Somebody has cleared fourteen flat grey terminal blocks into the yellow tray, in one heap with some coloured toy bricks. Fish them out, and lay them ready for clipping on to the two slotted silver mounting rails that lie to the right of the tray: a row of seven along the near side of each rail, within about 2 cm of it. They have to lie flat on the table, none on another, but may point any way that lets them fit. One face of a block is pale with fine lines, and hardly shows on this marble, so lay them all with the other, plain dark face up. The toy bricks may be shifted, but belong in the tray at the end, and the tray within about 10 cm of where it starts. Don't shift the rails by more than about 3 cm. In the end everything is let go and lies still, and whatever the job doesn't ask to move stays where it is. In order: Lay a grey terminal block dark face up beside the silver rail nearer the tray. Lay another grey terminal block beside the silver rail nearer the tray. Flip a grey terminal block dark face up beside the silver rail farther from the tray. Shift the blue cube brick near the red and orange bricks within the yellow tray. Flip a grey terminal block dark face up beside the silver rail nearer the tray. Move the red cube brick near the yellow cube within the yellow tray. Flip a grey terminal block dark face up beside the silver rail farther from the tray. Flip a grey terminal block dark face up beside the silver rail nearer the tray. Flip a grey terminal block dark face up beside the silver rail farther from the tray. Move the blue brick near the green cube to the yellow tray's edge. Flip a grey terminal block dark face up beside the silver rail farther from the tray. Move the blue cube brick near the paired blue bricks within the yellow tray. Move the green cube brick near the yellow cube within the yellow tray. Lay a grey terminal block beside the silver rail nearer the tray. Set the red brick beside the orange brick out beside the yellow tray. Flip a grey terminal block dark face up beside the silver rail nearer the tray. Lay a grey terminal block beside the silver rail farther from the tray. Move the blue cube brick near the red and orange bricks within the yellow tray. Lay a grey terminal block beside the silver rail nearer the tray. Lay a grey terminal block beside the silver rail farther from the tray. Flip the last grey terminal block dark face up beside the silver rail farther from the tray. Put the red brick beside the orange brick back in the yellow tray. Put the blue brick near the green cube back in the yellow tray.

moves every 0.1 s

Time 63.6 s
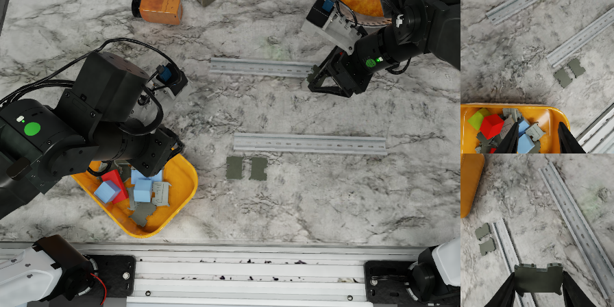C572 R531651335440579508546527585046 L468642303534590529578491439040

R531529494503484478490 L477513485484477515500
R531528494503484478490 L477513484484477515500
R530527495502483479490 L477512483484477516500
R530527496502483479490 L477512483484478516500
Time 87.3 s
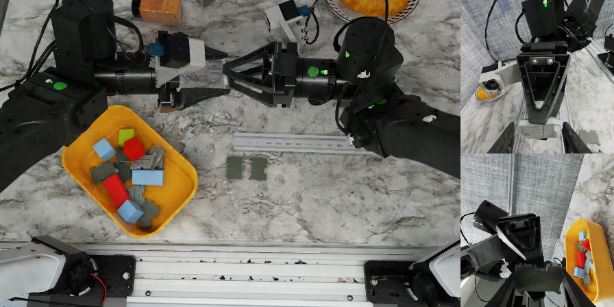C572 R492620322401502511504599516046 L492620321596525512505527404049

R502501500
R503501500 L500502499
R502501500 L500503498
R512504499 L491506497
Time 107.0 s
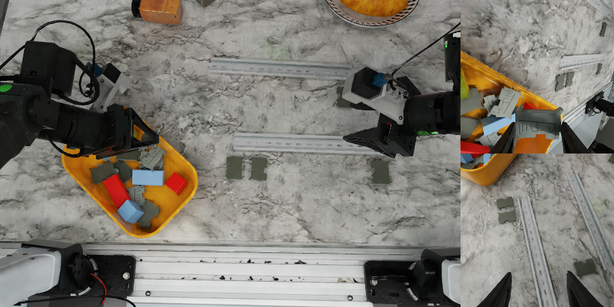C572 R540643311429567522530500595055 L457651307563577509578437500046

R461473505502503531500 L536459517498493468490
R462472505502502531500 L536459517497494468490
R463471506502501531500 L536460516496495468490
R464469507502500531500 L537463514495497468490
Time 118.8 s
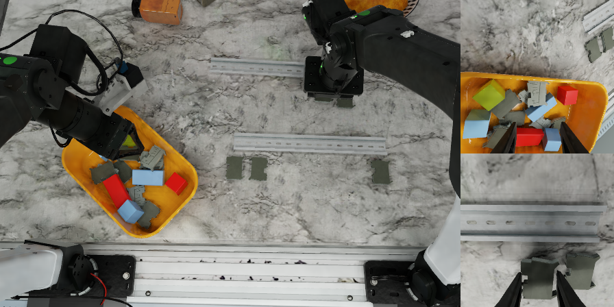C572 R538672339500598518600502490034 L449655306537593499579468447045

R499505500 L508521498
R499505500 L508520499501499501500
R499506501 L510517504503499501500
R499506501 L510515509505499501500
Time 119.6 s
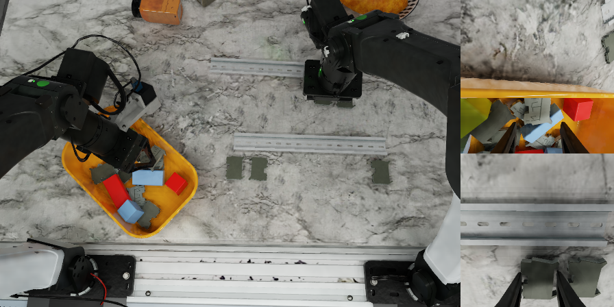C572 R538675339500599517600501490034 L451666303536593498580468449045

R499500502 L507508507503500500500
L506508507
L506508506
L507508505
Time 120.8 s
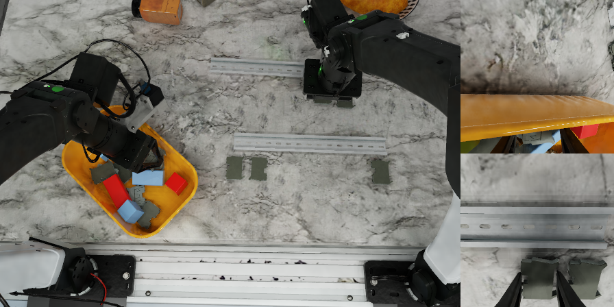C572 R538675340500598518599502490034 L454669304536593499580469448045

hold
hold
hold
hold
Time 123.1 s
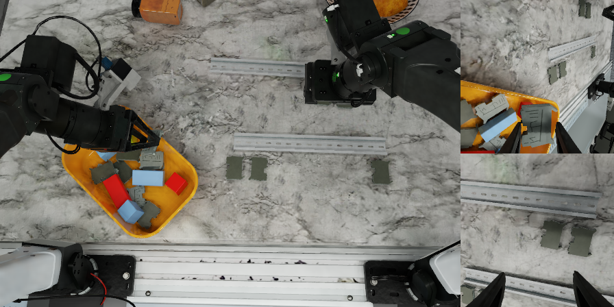C572 R534658332482593531598518504068 L459649306568574503573434480035

R473466501522482520500 L530462515494489472490
R472464502523482521500 L531463516494491471490
R472463502524482521500 L532464516493492471490
R473463501524482521500 L532467514492494471490
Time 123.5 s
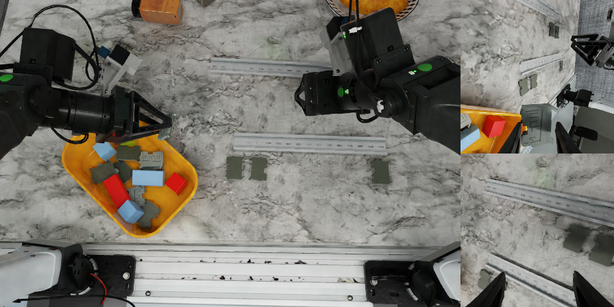C572 R529653328461583541592532523068 L467641310582556507557418493035

R474461501524483521500 L532469513490495471490
R474459502525483522500 L531469513490496471490
R475458502525483522500 L531468514490497472490
R475456501525483522500 L530466515491498473490
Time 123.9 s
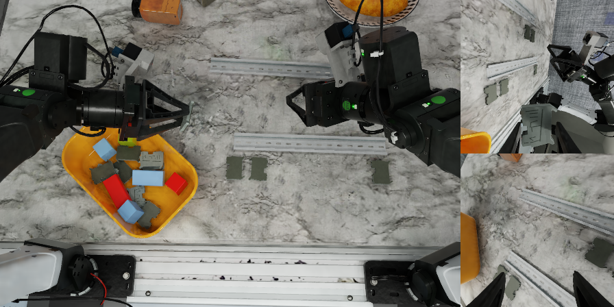C572 R523648326442567546581542541068 L476636313593537506536407508035

R476455500526483522500 L530464516493499476490
R476453498527482522500 L529463517494500478490
R477453497527482523500 L528462516496500479490
R477451496527482523500 L527462516496500480490
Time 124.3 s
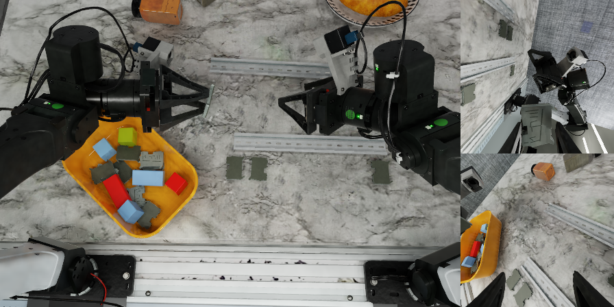C572 R518643324425548546566547558068 L485631316598520505518404520035

R477450495528482523500 L526462514496500480490
R478449493528482523500 L526460514496501480490
R479451492527483523500 L517467510500500485490
R480454492526483522500 L508473507503499490490
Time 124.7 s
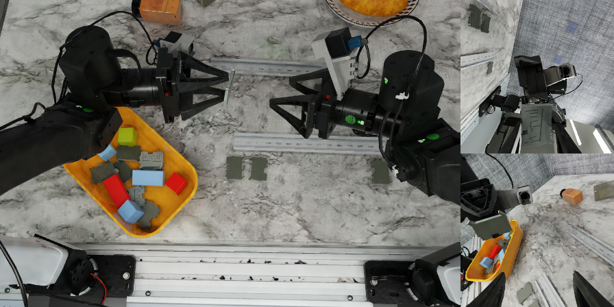C572 R513636322412524541547545576068 L492626320600506503505405530035

R481454491525484522500 L501477504505499493490
R482455491525485521500 L500483503505499496490
R486458490522487518500 L500488502505499497490
R488461490519490515500 L500490502505499498490
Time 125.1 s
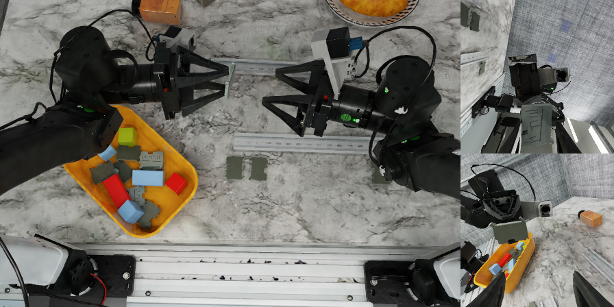C572 R509630322406505533532539587068 L493623320600503504502404529035

R489465490517491512500 L500492501505500498490
R488471491514492510500 L500494501503500499490
R489476492512493509500 L500496501
R489476494511494509500 L500497501
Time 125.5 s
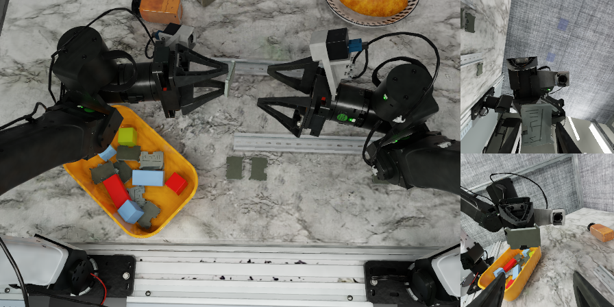C572 R506627320404496527524534591068 L493621320600501504500403526035

R489474494512494509500 L500498501
R491475496511495508500 L500498501
R493476497510497506500 L500498501
R495478498508498505500 L500498501
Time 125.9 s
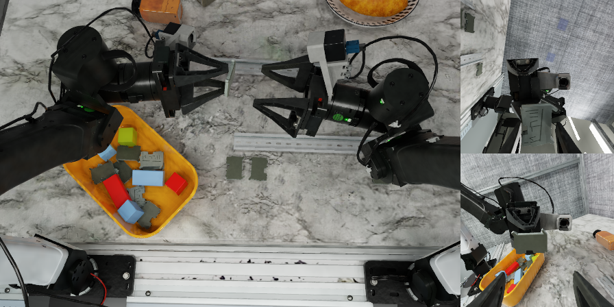C572 R504626319403491524520531593068 L493621320600501504500403526035

R496480498507498504500
R496481498507498504500
R496482498507498504500
R497485498506499503500
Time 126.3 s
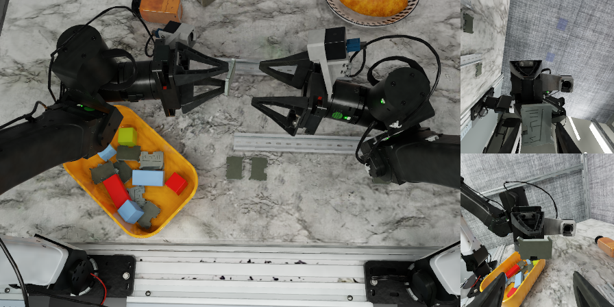C572 R503623319403488522518527595068 L493621320600501504500403526035

R499491499503499502500
R500496500
R500497500
hold
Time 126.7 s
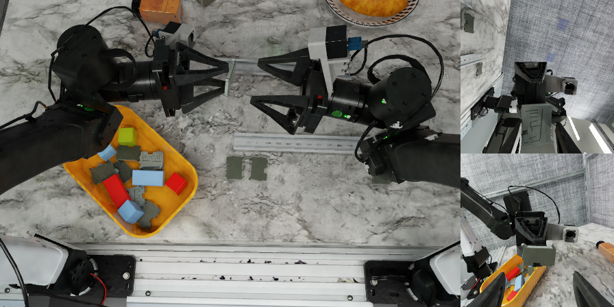C572 R503621319403486521517526595068 L493621320600501504500403526035

hold
hold
R492501501500503502500
R486502502500505505500
R482503503500506507500
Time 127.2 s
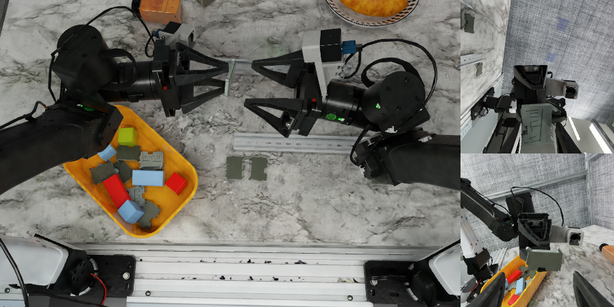C572 R500621317403484520516525595068 L493621320600502504501403526035

R488504507499507505500
R492500510500507504500
R494496510501506504500
R492499509500505503500
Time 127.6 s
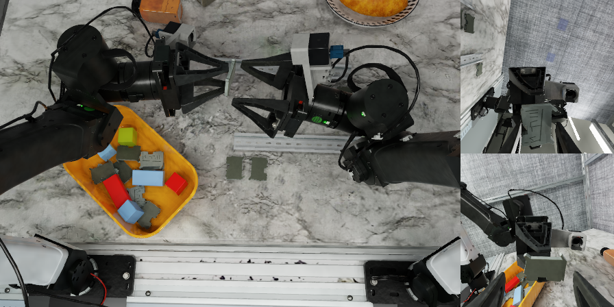C572 R496621318405480523518525595068 L493621320600502504501403526035

R492503507499504502500
R494504506499504501500
R494504507499504501500
R493504508499504501500
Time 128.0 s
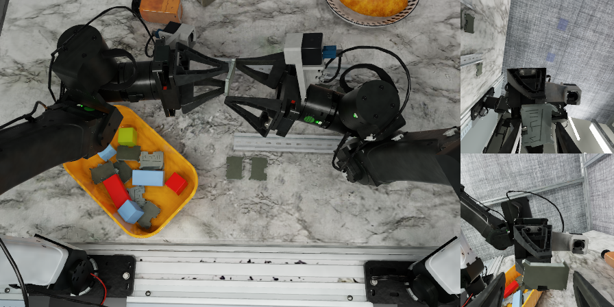C572 R494620319405479524519526595068 L493621320600502504501403526035

R494505507499503500500
R497505506499503500500
R500505505
R500506505
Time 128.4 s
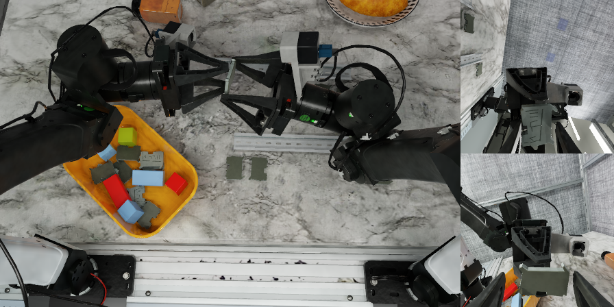C572 R493620319406478525519526595068 L493621320600501504500403526035

R500506504
R500506504499502499468
R500505503499502499468
R500503502499501499482
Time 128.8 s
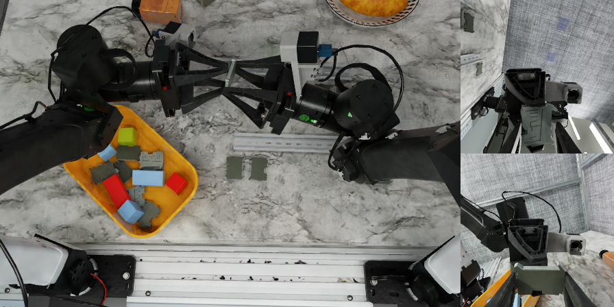C572 R493621320406478526520527594047 L493621320600501503501403526035

R500503501500501499491
R500503501500501499491
R500503501500500499491
R500503501
R500503501
R500503501
R500503501
R500503501
R500503501
R500502501
R500502501
R500502501
R499502501
R499502500
R499502500
R500502500
R500502500
R500502500
R500502500
hold
R500502500
R500502500
R500502499
R500502499 L500500500500500500516
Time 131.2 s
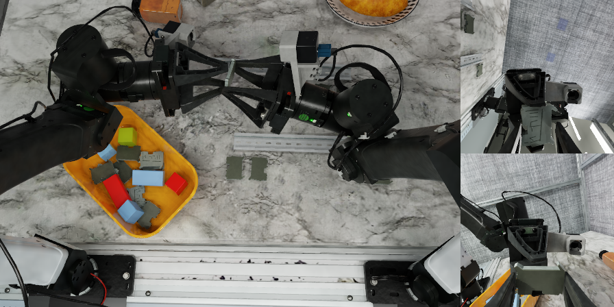C572 R493621320406478527521526594047 L493621320600502504501403525036

R500502499 L500500500500500500516
L500500499501500500513
R501495498
R501495498
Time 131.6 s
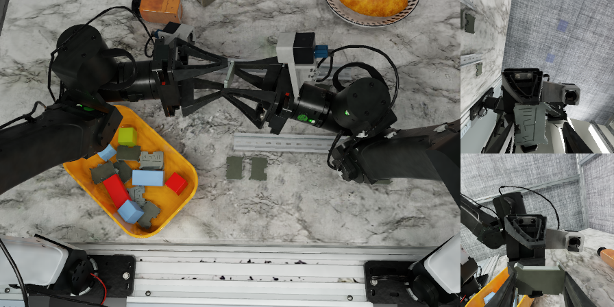C572 R492623321406481527522526594047 L493621321600502504500404527050

R501495498
R510498496 L491502497
R519501493 L482506496
R526508490500501494490 L478510494502499504500
R530512489500501487490 L476513493503496508500
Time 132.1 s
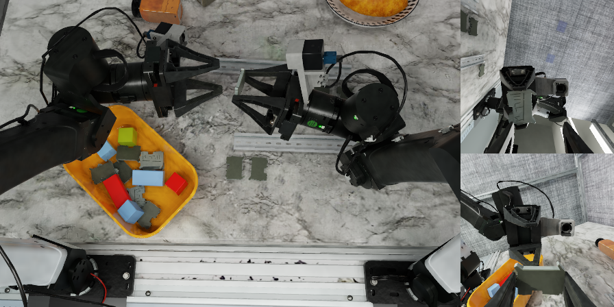C572 R498627319405486528523529593047 L489621320600502506501403524050

R529507487504501483490 L479518489502496513500
R528508487505500480490 L480527487499496516500
R526520487503500477490 L480535489496494520500
R526530488500499476490 L480537491495493522500
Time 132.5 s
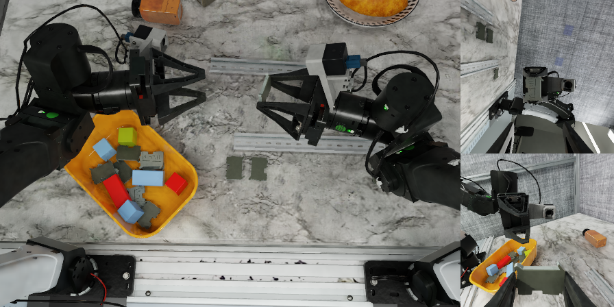C572 R506627316405501530530520593047 L483623317598514512512402517050

R527535487498499475490 L480535490497493525500
R528536486497498476490 L479534489497493527500
R528533484498497475490 L478535488497493528500
R527528484499496476490 L477536487497493529500
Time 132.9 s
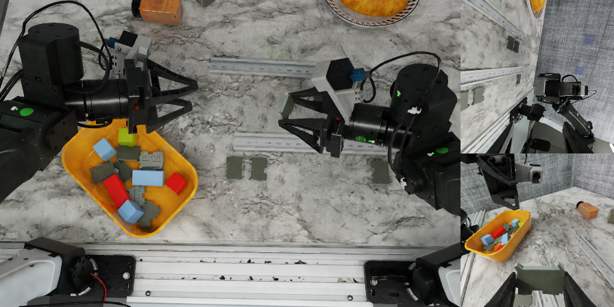C572 R515637313408525530535516592047 L479627315592535520532407515050

R526523485501495475490 L477536486497494530500
R527521485501494474490 L477534485498496531500
R528522485501494473490 L477532485498497531500
R530523485501494473490 L477531484498498531500
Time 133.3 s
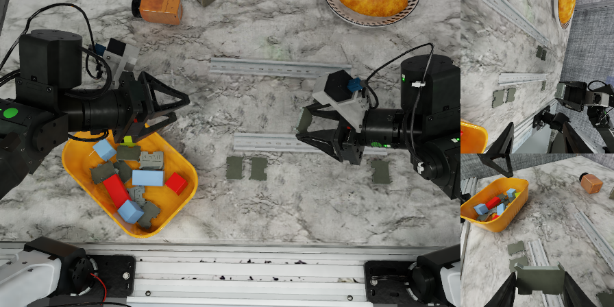C572 R523644310416547526534509594047 L473634313578557526555418515050

R532523484500494473490 L475530484498498531500
R532521485500494472490 L474529484498499531500
R532520486500493472490 L474527484499499531500
R532520487500492473490 L473527485499500531500
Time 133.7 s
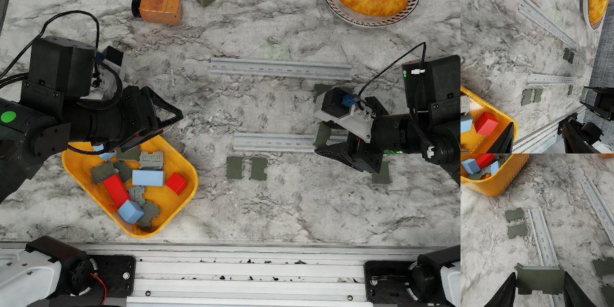C572 R531650306429568520530502596046 L468639310560575529575435513050

R533522487499492473490 L473526485499501531500
R534522487498491473490 L471525486499501531500
R533521488498491473490 L471524485499501532500
R533519490498490473490 L471523485499502532500
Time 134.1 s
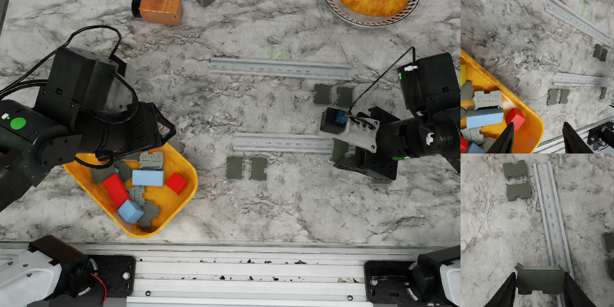C572 R540658301448584512522500598046 L463645307539587530590457508050

R533519490498490474490 L470523486499502532500
R531518491498490475490 L469522487499502531500
R523512493499492482490 L473518490498501525500
R519510494499492484490 L475517490498501522500
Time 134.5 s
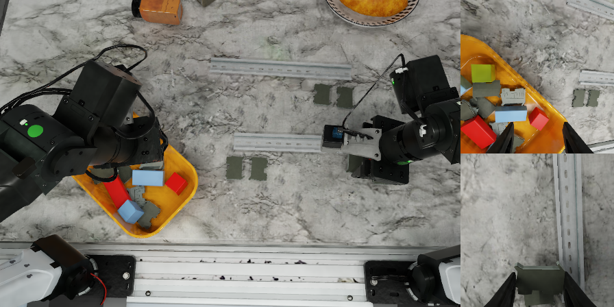C572 R548665299467594506514499599046 L459648304520592533597478504050

R515509496499493487490 L476516490497501521500
R513509496498493488490 L479516489497502520500
R512508496498494489490 L479517489496502519500
R508505496499495492490 L481515490496501516500
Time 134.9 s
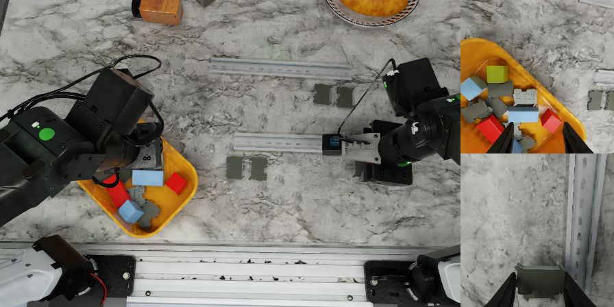C572 R552669298477597502509500600046 L456650304509593535599490501050

R505504497500496495490 L483517490495500512500
R503505497500497497490 L485519490495500510500
R502507497 L486522490494500509500
R501509497 L488523490494500508500
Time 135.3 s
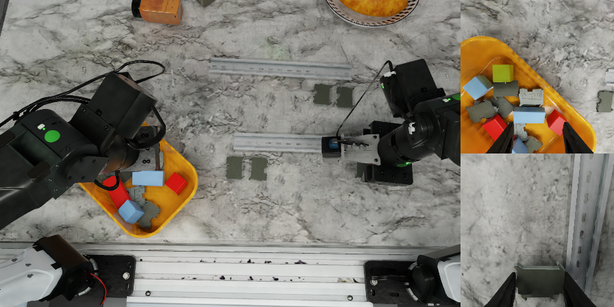C572 R553670298480598501508500600046 L454652303505594535600494502050

R500509497 L490521492495500507500
R500506497 L490517493496500506500
R500503497 L491514493496500506500
R499502497 L491512493496500506500
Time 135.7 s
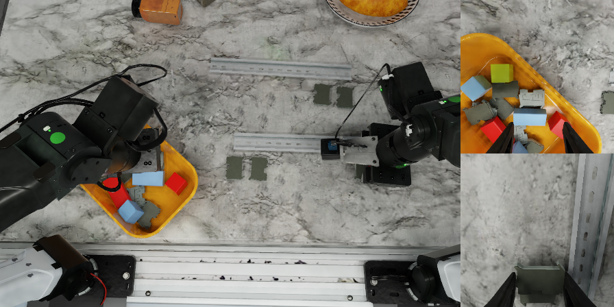C572 R553672298480598501508500600046 L454654303505594535600494501050

R500501497 L490512492496500506500
R500501496 L490512492495500506500
R500501496 L490512492495500506500
R500500497 L491510492496500506500
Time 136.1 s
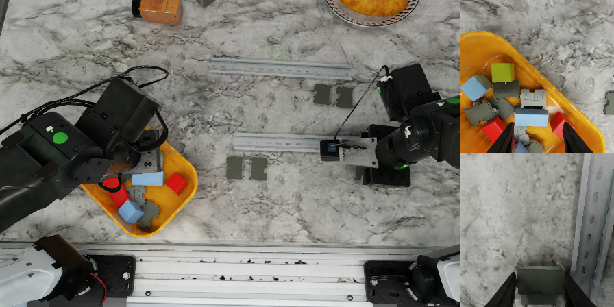C572 R553672298481598501507500600046 L454655303503594533600496501050

L492508493496500505500
L495504495497500503500
L497502497
hold
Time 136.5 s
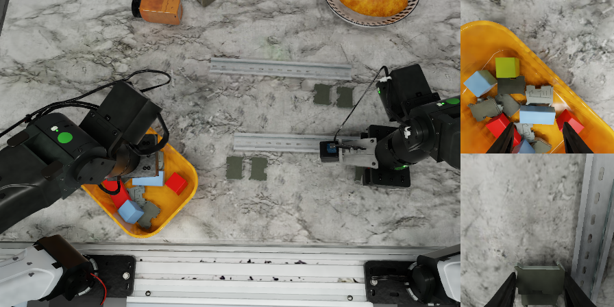C572 R553672297481598501506500600046 L452657301500595531600500501050

hold
hold
hold
hold
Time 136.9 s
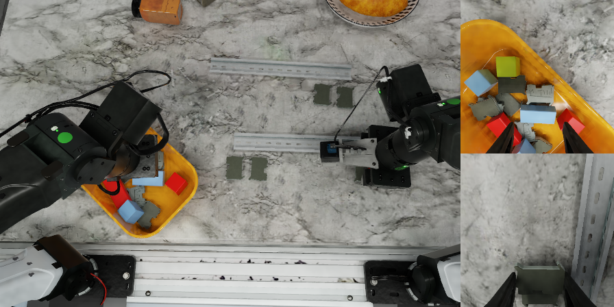C572 R553672297481598501506500600046 L452657301499595530600500501050

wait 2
R499502501 L502510503501500499506
R498504501 L502519504501501500506
R498505501 L502521505
R498507502 L504519507
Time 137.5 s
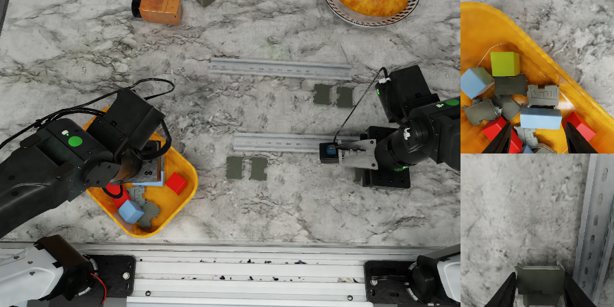C572 R552672297481598501506500600046 L451662300498596529600502500055

R498507502 L505514510503500498500
R498507503 L505513510503500497500
R499508502 L504511509502500498500
R499507503 L504506508502500498500
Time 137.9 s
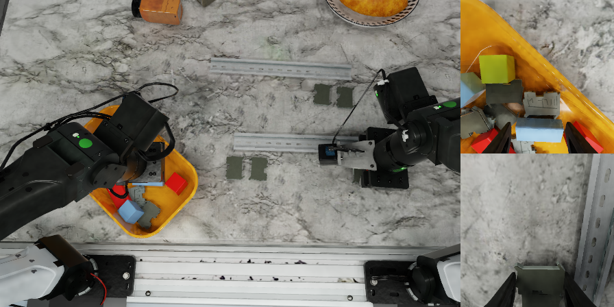C572 R552673297481598501505500600046 L452666302498596529600502500055

R499505502 L504506508502500498500
R499504502 L503507507
R499504502 L501509506
R499504502 L501509506
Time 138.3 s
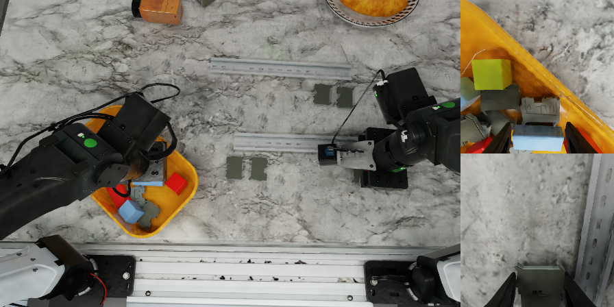C572 R552674297481598501505500600046 L452669303499595530600502499055

R500503502 L502507506
R500502501 L502504505
L502502504
L502501503
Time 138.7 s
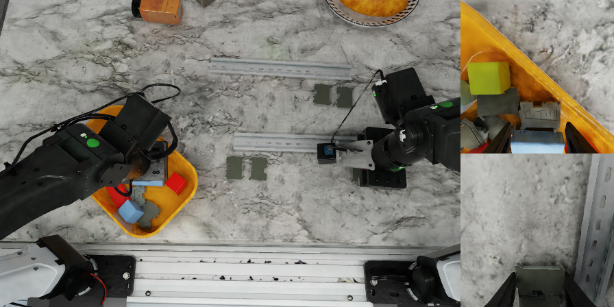C572 R552675298481598501506500600046 L452670303499595531600501499055

L501501503
L501501502
L501501502
hold
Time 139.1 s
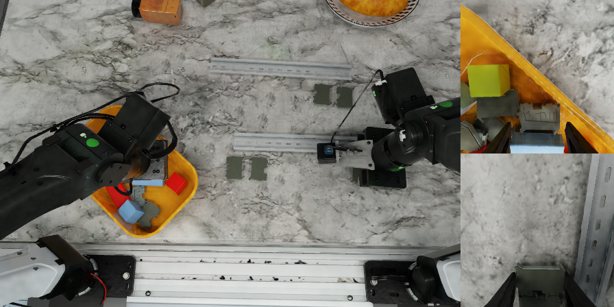C572 R552675298481598501506500600046 L452670304500595531600501500055

hold
hold
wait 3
L500503501
L499506501
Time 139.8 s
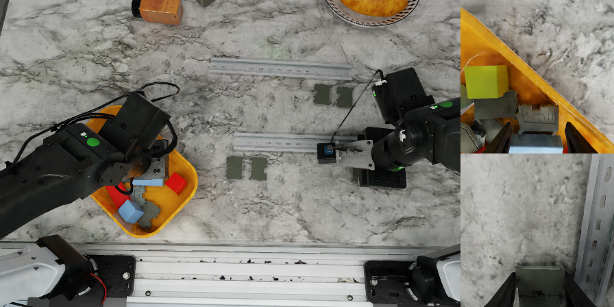C572 R552675298481598501506500600046 L453670304500595531600500500055

L500506502
L500506502
L501505504
L501504503
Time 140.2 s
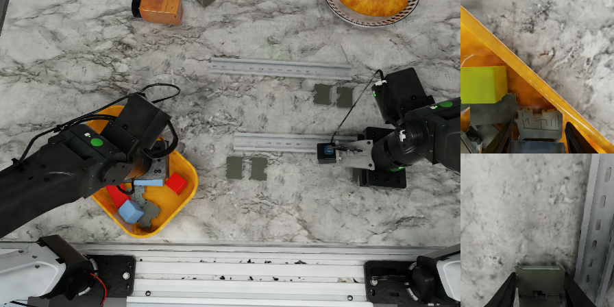C572 R552675298481598501506500600046 L452672304500595530600500500055

L501502502
L502500502
L502499502
L502499502
L502499502
L502499502
L502499502
